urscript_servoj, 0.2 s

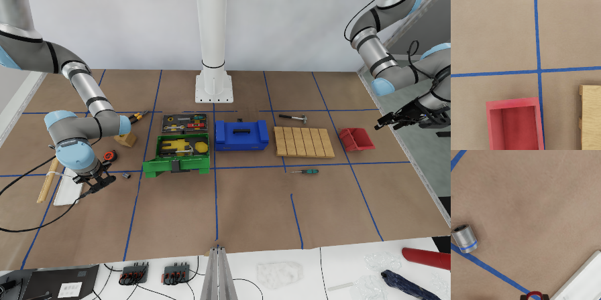R joints 60 -59 79 -102 107 -13, 641 -544 106, -6 -44 -90, 69 -67 28, 19. L joints -89 -91 -95 -90 -133 -2, 510 807 241, 3 4 -100, -6 -100 -4, 88. Camera 856 -3 807, -42 7 -91, 6 100 5
servoj([1.0466, -1.0313, 1.3702, -1.7886, 1.8685, -0.2225]) # right
rq_move(199) # right
servoj([-1.5504, -1.5924, -1.6600, -1.5625, -2.3254, -0.0381]) # left
rq_move(0) # left

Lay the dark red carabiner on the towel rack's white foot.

servoj([1.1271, -0.9684, 1.1106, -1.6625, 1.7946, -0.8611]) # right
rq_move(254) # right
